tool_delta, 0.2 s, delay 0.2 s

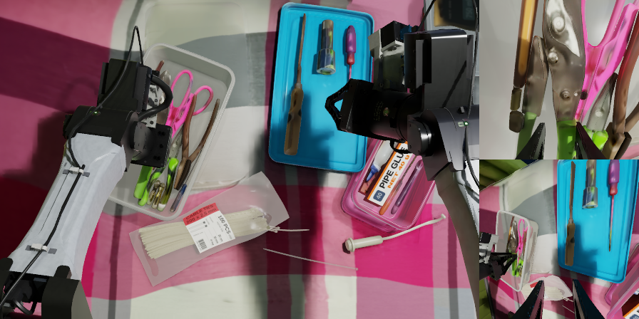R 144 687 181, -42 85 33, 88 47 -8, 32. L -157 830 149, 3 99 11, 99 -1 -17, 32. Camera 861, 0 99 15, 100 0 0

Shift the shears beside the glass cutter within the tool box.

R417466470551503513499 L498503506501497501475
